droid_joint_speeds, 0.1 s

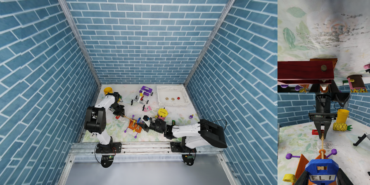R joints 66 79 24 41 4 -1, 166 53 144, 44 86 -26, 89 -45 2, 48. L joints -7 96 68 -69 23 -68, 247 208 87, -18 -37 -91, 89 -45 1, 15. Camera -138 74 864, 65 -1 -76, -1 -100 1

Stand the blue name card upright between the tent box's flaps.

[-0.02, 0.10, -0.04, 0.17, -0.04, -0.01, 0.61, 0.00, 0.00, 0.00, 0.00, 0.00, 0.00, 1.00]
